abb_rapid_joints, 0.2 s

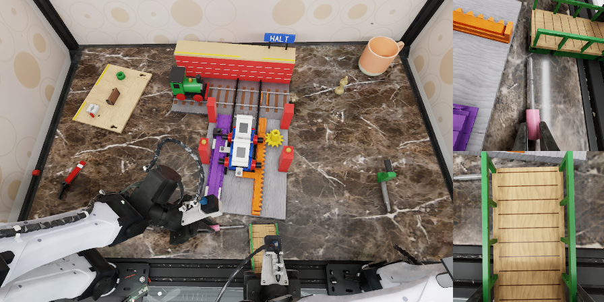R joints 106 91 46 -48 26 106, 10 -67 31, 42 4 -90, 2 -100 -4, 67. L joints -40 76 18 -1 37 30, 118 68 23, -9 -72 -69, -98 -7 19, 12. Camera -3 5 702, 43 3 -90, 1 -100 -3
T_ROB_R: MoveAbsJ [106.3,91.3,46.4,-48.3,25.9,105.6], vmax, fine, tool0;
T_ROB_R: g_MoveTo 66.5;
T_ROB_L: MoveAbsJ [-40.5,75.8,17.5,-1.1,36.8,30.1], vmax, fine, tool0;
T_ROB_L: g_MoveTo 11.9;

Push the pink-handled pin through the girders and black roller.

T_ROB_R: MoveAbsJ [106.0,93.5,48.0,-49.2,24.6,105.0], vmax, fine, tool0;
T_ROB_R: g_MoveTo 26.0;
T_ROB_L: MoveAbsJ [-41.6,76.4,17.5,-0.3,36.5,29.4], vmax, fine, tool0;
T_ROB_L: g_MoveTo 0.0;
